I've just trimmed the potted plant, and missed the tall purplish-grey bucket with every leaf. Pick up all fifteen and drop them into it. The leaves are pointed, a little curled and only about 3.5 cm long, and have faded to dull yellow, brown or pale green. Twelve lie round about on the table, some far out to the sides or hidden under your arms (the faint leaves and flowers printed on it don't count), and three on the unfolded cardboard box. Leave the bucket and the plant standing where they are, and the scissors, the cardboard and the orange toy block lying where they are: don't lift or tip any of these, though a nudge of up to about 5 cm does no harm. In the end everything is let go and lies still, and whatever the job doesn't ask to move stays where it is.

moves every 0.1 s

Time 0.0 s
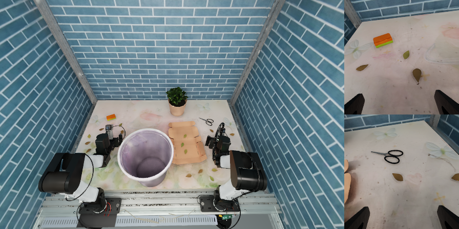C550 R574710375511548587599506485093 L406705377488543589599511508093

R500499503496497498491 L496499503496503502492
R499498506491494496491 L492499506491506504492
R499494511486490494486 L486496510487510507487
R499487515484488493491 L484491513484513508490
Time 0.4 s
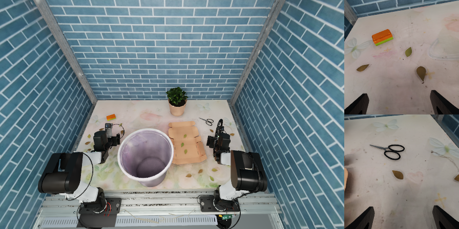C550 R574711377509556582599501489078 L403706379490551586599515503079

R498488513482486492486 L485492511482516509486
R497495508479485492491 L487497508479518510491
R496500503476484492486 L488502504477519509487
R496502502475484493491 L488507502475519509491
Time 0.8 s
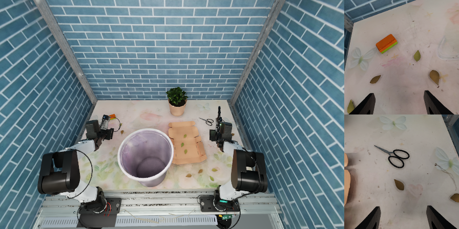C550 R574705384504567574600491503061 L396701385495562578596524487062

R496506501474484493486 L487511500474519508486
R497507499473484493490 L488511498474519508490
R497507498473484494495 L487510497475520507495
R497505498473483494500 L487509497475520506500
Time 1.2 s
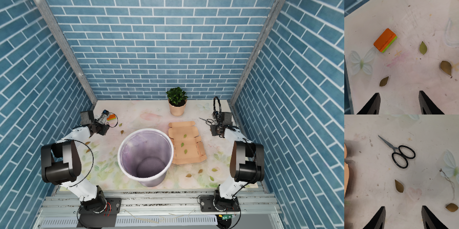C550 R574704388501582558597485520049 L390700389501577564590527466051

R496505497474483495500 L486510496475520505500
R496506495473483495500 L486510495475520505500
R495506494473482496500 L487510493475521504500
R496505493473482496500 L487509492475521503500
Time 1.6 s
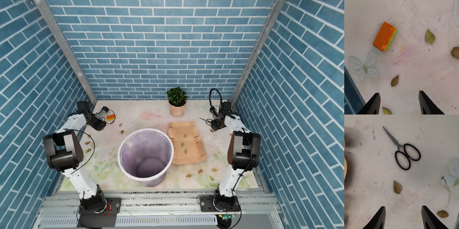C550 R575703393499591542592485535049 L385701394504587550582526448051

R497503492473482495500 L487507491475521501500
R497501490472482495500 L486505489474521501500
R496504489472483495500 L487508487474521500500
R495507487471483495500 L488511484473521500500
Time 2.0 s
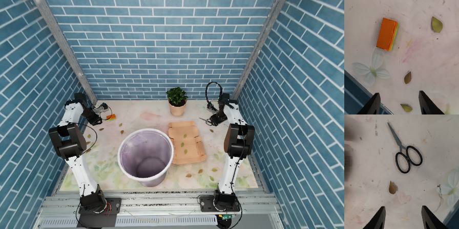C550 R576702399498597523584489553049 L377700400508595532567518428051

R494516482474485496500 L492520479475517499500
R495521478477488497500 L495525475478513498500
R496517475482492498500 L500522471482508498500
R496514480487495498500 L500518475486505498500
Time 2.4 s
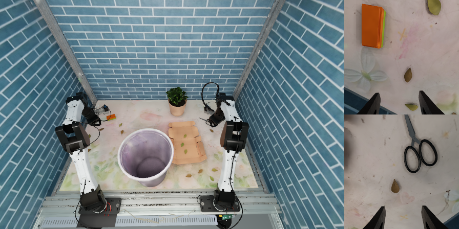C550 R575707397500600507578496563049 L375706399511598517557508418051

R497511486491496499500 L499514482491503499500
R496510489493497499500 L499513486492502499500
R496513489493497500500 L499516487493501498500
R496515489493498500500 L499519487493501498500
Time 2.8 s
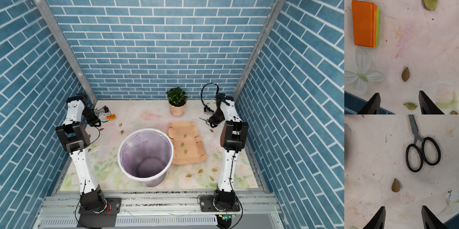C550 R576708397500600506577496564049 L375707398511598515555506417051

R496516489493498500500 L499519487493500498500
R496518489493498500500 L499518488493500498500
R495519489493498500500 L498517489494500499500
R496516489493498500500 L499516488494500498500
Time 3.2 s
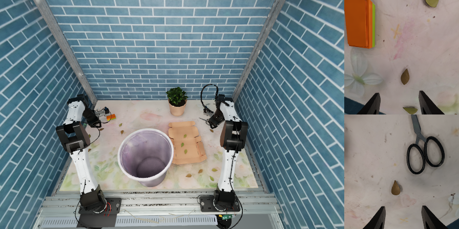C550 R576710397500600505576497564049 L375710398511598514555506416051

R496513489493498500500 L499514487494500498500
R496510489494498500500 L499510488494500498500
R496509489494499500500 L499509488494499498500
R495509489494499500500 L499508488494499498500
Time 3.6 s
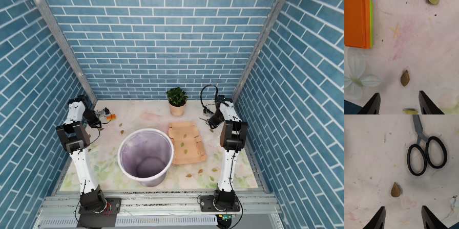C550 R576712397500600505576497565049 L375711398511598514555506416051

R496507489494499500500 L499508489494499498500
R496507489494499500500 L500508489494500499500
R497506490494499500500 L501506491495500499500
R498504492496500500500 L502502494
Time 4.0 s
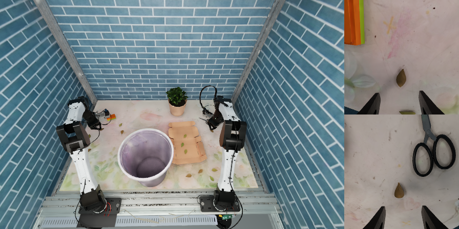C550 R574713395500600501576499565049 L375713396512599510555501417051

R500502495 L501499497
R500499499 L501499498
R500497501
R500497501
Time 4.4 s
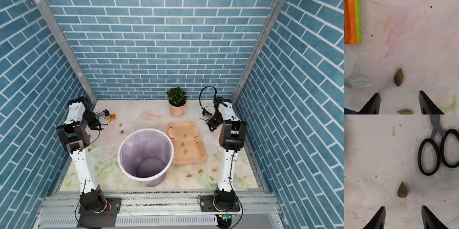C550 R574714394500600499576500566049 L375713395512599509555500417051

R500497502
R500497502
R500497502
R501497502 L500498501
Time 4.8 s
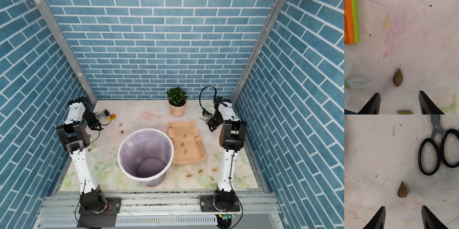C550 R574714394500600499576500566049 L375713395512599508555500417051

R500497502 L500497502
R500497502 L500497502
R500497502 L500497502
R500507504 L500506505502499501500
R500514506503500500500 L500514508503499501500
R499519506 L500518509503498501500
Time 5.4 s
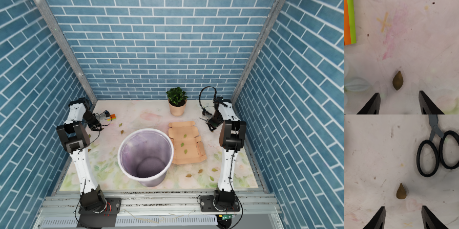C550 R574715395500600500576500566049 L375716395512599508555500417051

R498521504 L499515509504497501500
R498518504 L499513510504497501500
R498518502 L500512507502497500500
R498519499 L501509506
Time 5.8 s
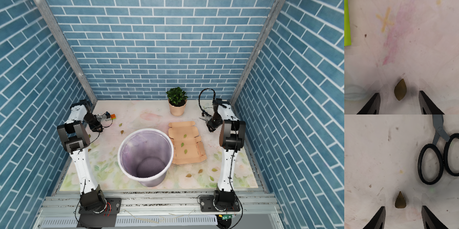C550 R574719395501600502575498566049 L374720396512599510556502417051

R499518498 L501509504
R499515498498500500500 L502511501
R499513498 L502510499499498499500
R499512497 L502508500
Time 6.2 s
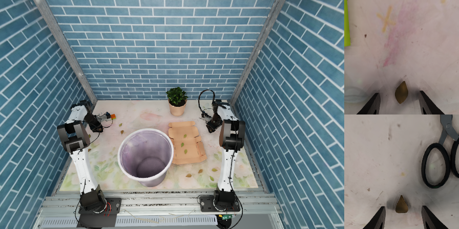C550 R574720395501600502575498566049 L374721396512599510556502417051

R499512497 L502508499
R499512497 L502508500
R499511497 L502508500
R499511497 L503508500
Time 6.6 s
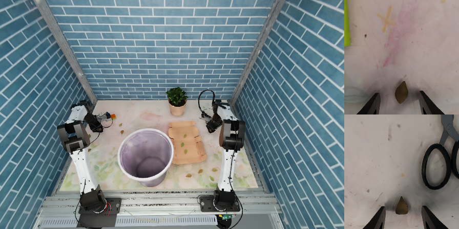C550 R574721395501600502575498566049 L374721396512599510556502417051

R499510497 L503508500
R500507498 L502508499
R500507498 L502508499
R500506498 L502507499
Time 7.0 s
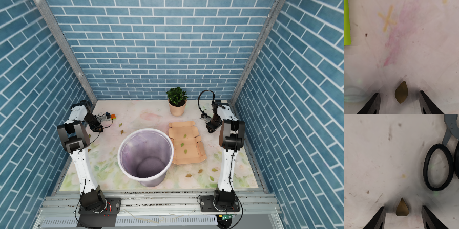C550 R574722395501600501575499566049 L374721396511599510557502418051

R500504498 L502505499
R500504498498501500460 L502504499499500499460
R499503498498501500460 L502504499499500499460
R500502499499501500470 L501503500499500500468
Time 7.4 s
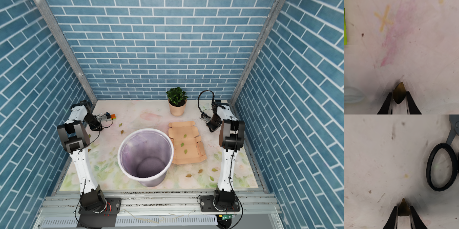C550 R573722394501600500575499566016 L375721395512599509558501418016

R501502500499501500485 L501502502500500500484
R501502500499501500486 L500503502500500500485
R502502500499501500487 L500502502500500500486
R502502500499501500487 L500502502500500500486
R502502500 L500503502
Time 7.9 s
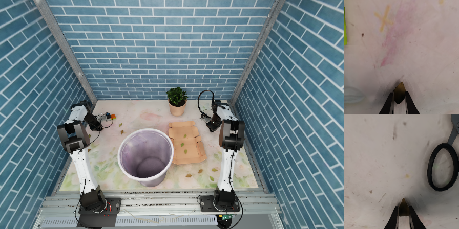C550 R573722394501600500575500566014 L375721395512599509558501418014

R502502501 L500503502
R502502501 L500502502
R502502501 L500502502
R501501501 L500502502
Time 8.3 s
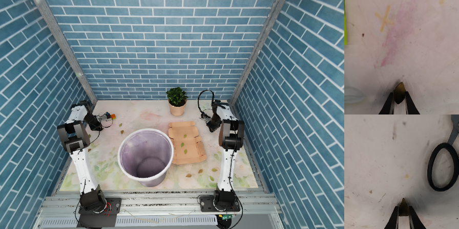C550 R573722394500600499575500566013 L375721395512599509558501419014

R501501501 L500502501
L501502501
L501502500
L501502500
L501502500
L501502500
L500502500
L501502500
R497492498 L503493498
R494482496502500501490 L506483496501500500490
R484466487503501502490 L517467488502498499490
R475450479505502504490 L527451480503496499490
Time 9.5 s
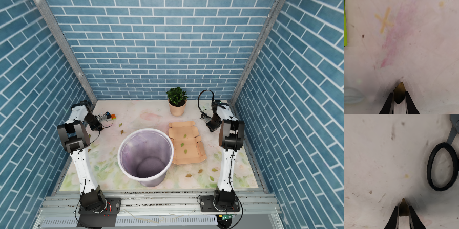C550 R573721393500600499576500565013 L377721394512599509559500419014

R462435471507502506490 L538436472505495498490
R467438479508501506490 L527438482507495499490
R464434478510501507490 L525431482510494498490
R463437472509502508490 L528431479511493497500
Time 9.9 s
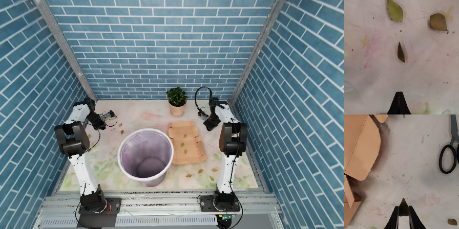C550 R565709388498600504577499564013 L386710389513599511560501420000

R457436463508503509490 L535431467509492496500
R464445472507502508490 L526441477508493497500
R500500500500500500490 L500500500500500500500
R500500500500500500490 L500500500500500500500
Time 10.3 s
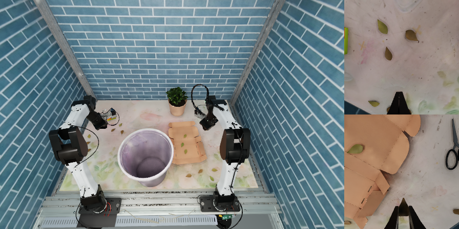C550 R556700383495600508577499563013 L395700384514598515563503423000

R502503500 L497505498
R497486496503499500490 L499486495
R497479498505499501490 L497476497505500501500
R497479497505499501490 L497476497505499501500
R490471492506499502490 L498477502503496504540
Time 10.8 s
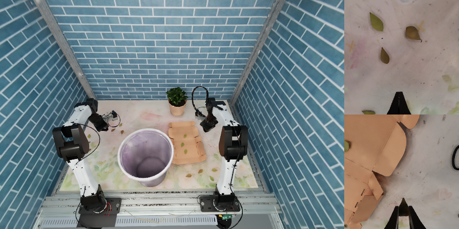C550 R557704383495600505578500563013 L394705383514598511564499423007

R484463487507499503490 L499477508501493507540
R478455481508499504490 L499477517499489510534
R474452476508500505490 L502482524496486511510
R472453472507500506490 L501495519492484509505
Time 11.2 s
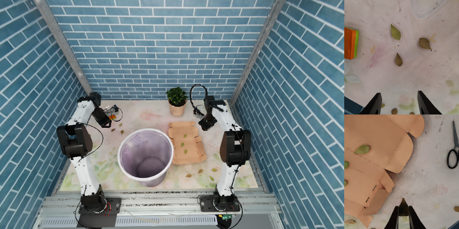C550 R552694380494599512577497564013 L396700392505599514569507428047

R472456471506501507490 L499503510489483507500
R472457470505501507490 L496507499490487504500
R472458470505501507490 L495506495493490503500
R472458469505501507490 L495505492496494502500
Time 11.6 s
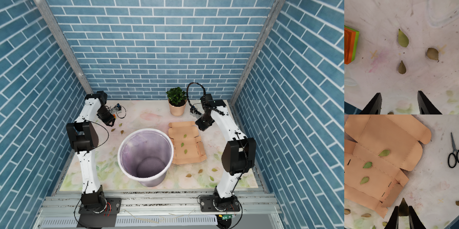C550 R545684374491598518577496563013 L397704395501600507576504435047

R473458469505501508490 L495504494498496502500
R473458469505501508490 L495506495498497502500
R474458470505501508490 L496505496
R473457471505501509490 L496502498
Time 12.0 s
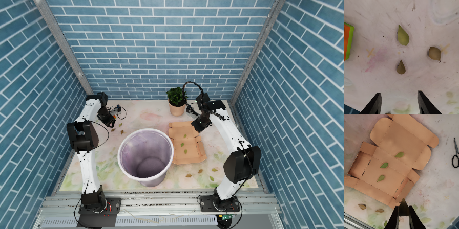C550 R537675367487597521577496563013 L396706394500600505578503437047

R473453472506502509490 L496501498
R473451472507502510490 L496499497
R474451471507502510490 L496499497
R475452471507502510490 L496499496
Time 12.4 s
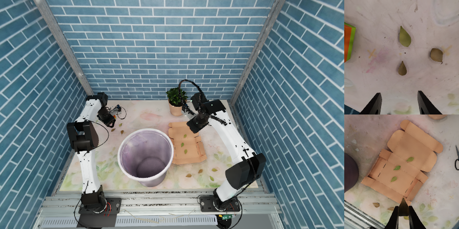C550 R527664360481595526578498563013 L396707395499600505578504438047

R476452471507502510490 L496498496
R477453472507502509490 L497499496
R478452472507502509490 L498498497
R480453472508502509490 L499498497
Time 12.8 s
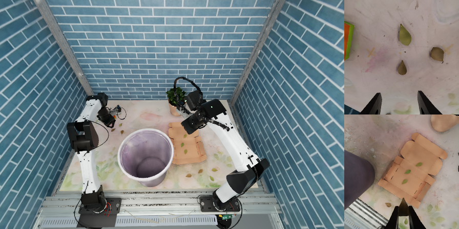C550 R518653353474592531577500564013 L396707394498600505578504438047

R481454472508503509490 L500497499
R481456471507503509490 L500497499
R480456471507504509490 L500497499
R479461471507504508490 L500497499
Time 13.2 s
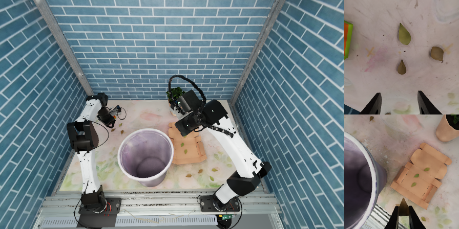C550 R510644346469588534577502564013 L396707394498600504578504438047

R478466471506504508490 L500497500
R476475472504505507490 L500497500
R475480473503506506490 L500497501
R473487475502506505490 L500497501
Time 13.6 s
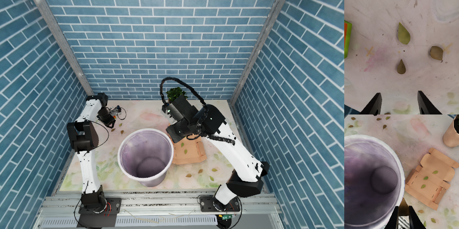C550 R499636335464585537576504565013 L396707394498600504578503438047

R472492476502507504490 L500497501
R472496477502508504490 L500497501
R472497478502508504490 L500497501
R477498483502508504490 L500497501
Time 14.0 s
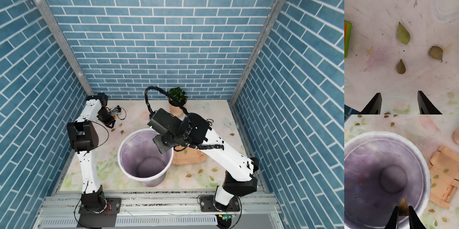C550 R488639325465586537577503564013 L396707394498600504578503438047

R482497488502508504490 L500497501
R493493495503508505538 L500497501
R501489500503507505538 L500497501
R513487503502508507527 L500497501
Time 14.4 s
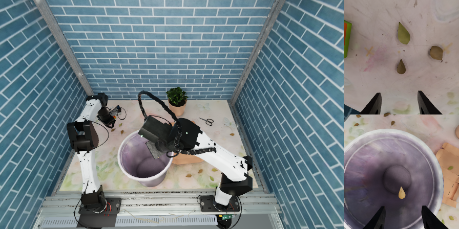C550 R484641322467586538580503560049 L396707394498600504578503438047

R521487503500510507500 L500497501
R534487503498513509500 L500497501
R544484503497516512500 L500497501
R551485503495518513500 L500497501
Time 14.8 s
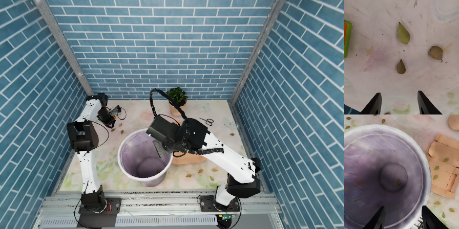C550 R491642323471587539586506551050 L396707394498600504578503438047

R549486500495518514500 L500497501
R546492499493518513500 L500498501
R543498498492518512500 L500498501
R541504498492520511500 L500498501
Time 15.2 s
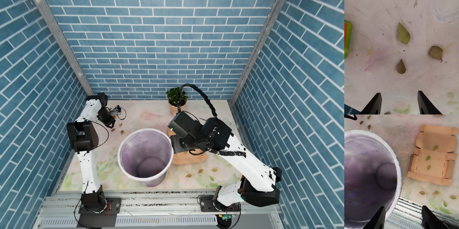C550 R509641325472587539594517529050 L396707394498600504578504438047

R540508496491520511500
R537514495491520510500
R534518496491521509500
R527522496491520508500
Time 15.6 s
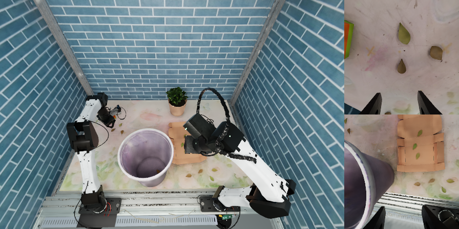C550 R522649324478591535597522504050 L396707394498600504578504438047

R522525498492520508500
R518528499493520507500
R516529499494520507500
R513529499494520506500
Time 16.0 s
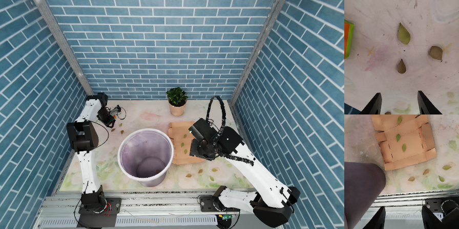C550 R529659323484594529596521484050 L396707394498600504578504438047

R511530500495520506500
R510532500495520505500
R509533500496520505500
R509533501496520505500
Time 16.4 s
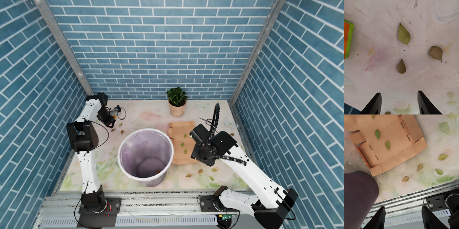C550 R534672322491597522591517463050 L396707394498600504578504438047

R508533502496520504500
R508533502496520504500
R508534502496520503500
R508535502495520503500
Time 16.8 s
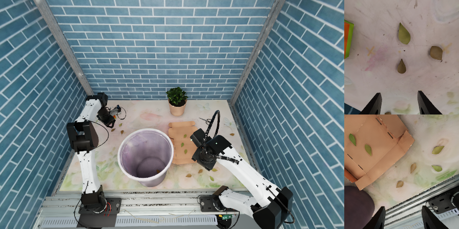C550 R539687321497599514580511442050 L396707394498600504578504438047

R509536502495520502500
R507535503495519502500
R506532503495517502500
R502520503498511503500
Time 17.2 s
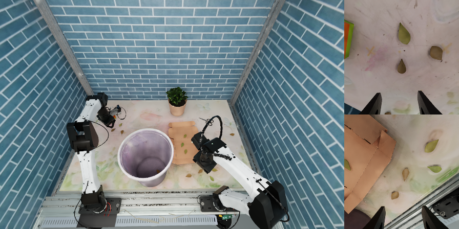C550 R542699321501600506569504427050 L396707394498600504578504438047

R502516503499509503500
R501515502500508503500
R502513501499506502500
R502513500499505502500
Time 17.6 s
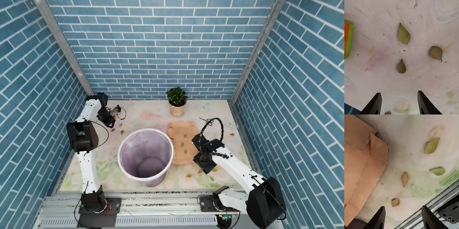C550 R543703322500600505564503423050 L396707394498600504578504438047

R501511500500504502500
R501511499500504502500
R501510499499503502500
R501509499500503502500
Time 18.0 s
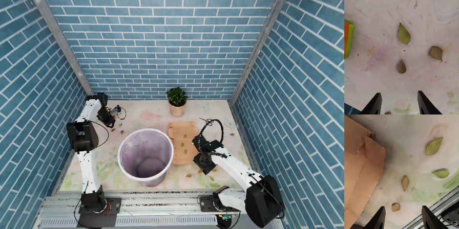C550 R543707322500600504561503421050 L396707394498600504578504438047

R501508499
R501508498
R500508499
R500506499
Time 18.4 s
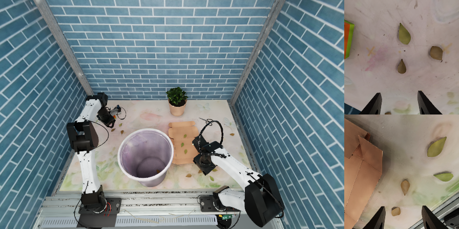C550 R543710322500600504560504420050 L396707394498600504578504438047

R500503498
hold
R501500498
R501500497
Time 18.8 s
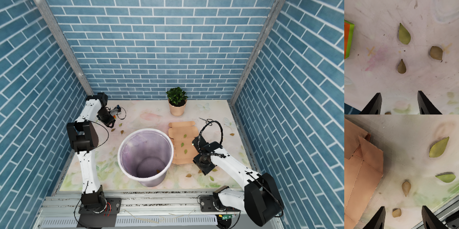C550 R543710323499600505560504420050 L396707394498600504578504438047

R501500497
R501500497
R501499498
hold
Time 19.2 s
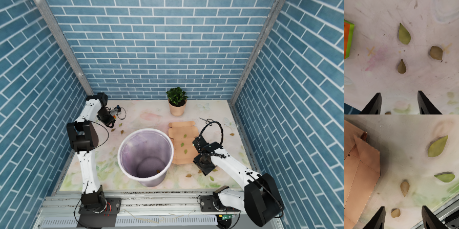C550 R543711322499600504560504420050 L396707394498600504578504438047

hold
hold
hold
hold
R500511502 L501515503501500499500
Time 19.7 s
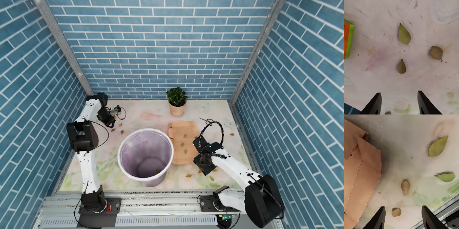C550 R543710322498600505559505420050 L396707394498600505578504438047

R500521505 L502528505
R499525507501500500500 L502536505
R499522508501500500500 L504532504
R499517509502500500500 L504528503498500499500
